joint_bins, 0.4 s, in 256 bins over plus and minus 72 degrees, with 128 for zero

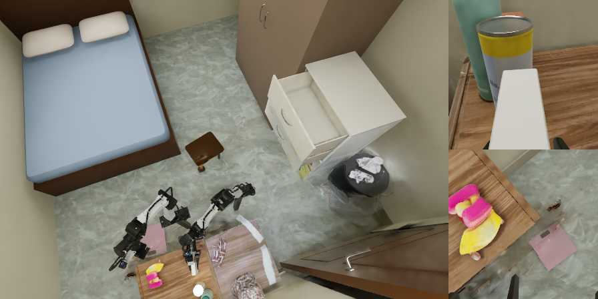R joints -53 74 98 -83 -6 -12, 177 -457 405, 39 -35 -85, -64 -77 2, 94. L joints -66 120 82 20 -53 -14, 350 -194 276, 96 -19 -18, -20 -98 -1, 39. Camera 319 6 1778, -37 14 -92, 35 94 0

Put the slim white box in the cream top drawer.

128 128 128 128 128 128 255 128 128 128 129 129 128 64
